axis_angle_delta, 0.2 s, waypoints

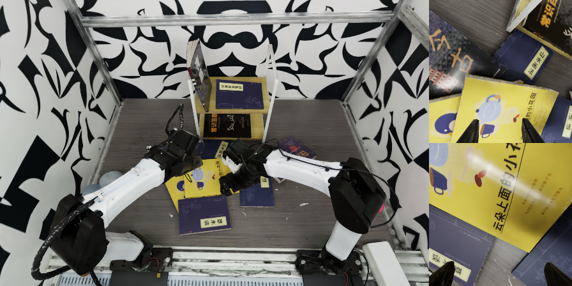R 234 1 74, 4 32 -95, 49 -83 -26, 87. L 305 152 138, 53 -13 -84, 30 -89 33, 41. Camera -122 45 873, 57 3 -82, 2 -100 -2

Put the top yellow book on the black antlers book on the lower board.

right position: 0.8 0.5 -0.1; rotation: -0.32 -0.84 -0.44 2.2; gripper: 8.8
left position: -2.6 0.8 -1.0; rotation: 0.05 0.03 -1.00 10.8; gripper: 4.3
